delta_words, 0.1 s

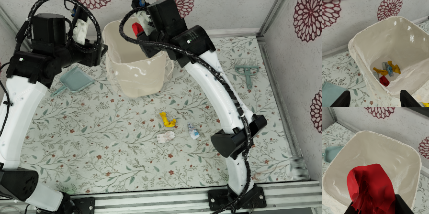R -52 542 498, -46 61 64, 78 -7 63, 37. L -208 551 473, 33 60 73, 92 -3 -39, 63. Camera 888, -1 90 43, 100 1 0

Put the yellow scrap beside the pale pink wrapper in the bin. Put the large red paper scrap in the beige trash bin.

R left 36 down 15 away 56 tipaway 4 cw 2 tipleft 7 close 37 L left 39 down 26 away 19 tipaway 4 cw 7 close 11
